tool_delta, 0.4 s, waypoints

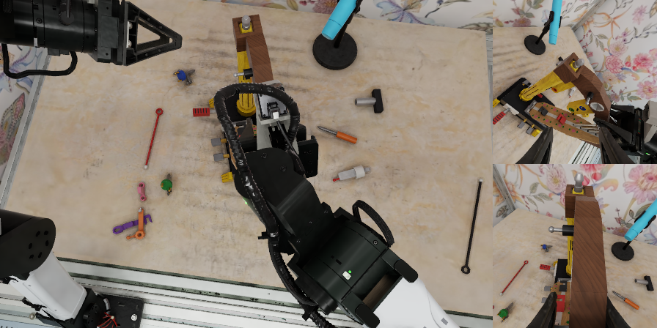R 25 454 179, -15 46 88, 98 -5 19, 40. L -105 377 263, 85 50 17, 50 -66 -56, 44. Camera 764, -1 97 25, 100 1 0

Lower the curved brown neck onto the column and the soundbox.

R523507481500508506501 L500499500500500500499
